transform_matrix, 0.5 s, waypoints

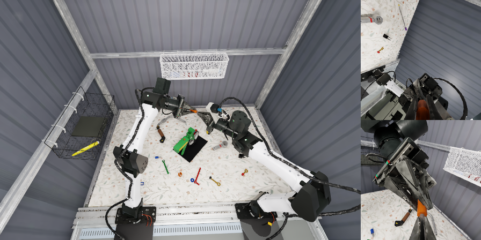R 353 -26 368, 62 78 -1, 77 -61 20, 5. L 377 2 369, 2 -92 -39, 44 -34 83, 13. Camera -118 74 898, 64 -1 -77, -3 -100 -1
right matrix: -0.148 0.769 0.621 0.353 0.128 -0.608 0.783 -0.026 0.981 0.195 -0.008 0.368; gripper: 0.005
left matrix: 0.896 0.444 0.017 0.377 0.188 -0.344 -0.920 0.002 -0.402 0.828 -0.391 0.369; gripper: 0.013

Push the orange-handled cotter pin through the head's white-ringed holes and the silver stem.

right matrix: -0.151 0.765 0.626 0.354 0.126 -0.613 0.780 -0.028 0.980 0.197 -0.004 0.368; gripper: 0.000
left matrix: 0.898 0.441 0.009 0.376 0.180 -0.348 -0.920 0.001 -0.402 0.828 -0.391 0.370; gripper: 0.000
